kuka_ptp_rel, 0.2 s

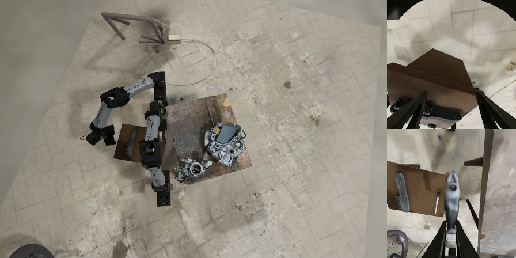R joints 90 117 84 -59 0 0, -3 27 474, 0 -4 -100, 100 0 0, 17. L joints -139 154 113 -51 -2 32, -355 30 323, 5 0 -100, -16 99 -1, 91. Camera 180 -331 1798, 2 25 -97, 100 -7 0

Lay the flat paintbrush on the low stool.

R: PTP_REL {A1 3.14, A2 0.33, A3 -2.88, A4 3.07, A5 0.04, A6 4.75}
R: GRIP(0.0)
L: PTP_REL {A1 -0.42, A2 0.81, A3 0.91, A4 0.13, A5 -0.26, A6 1.74}
L: GRIP(91.4)
